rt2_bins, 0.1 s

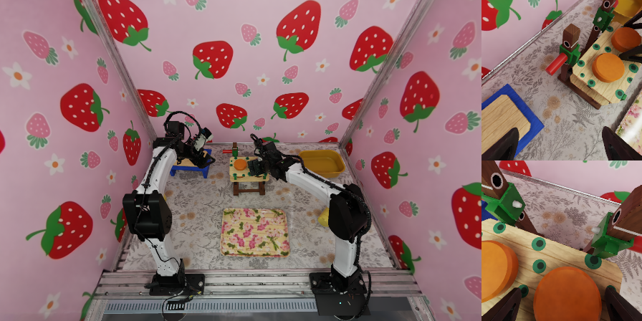R 461 -22 174, 67 26 -70, 36 -93 0, 86. L 460 212 238, 45 -54 -71, -76 -65 2, 87. Camera -116 63 893, 64 0 -77, -1 -100 0

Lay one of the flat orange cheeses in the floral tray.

0 128 128 128 128 128 128 32 128 126 128 128 128 129 24
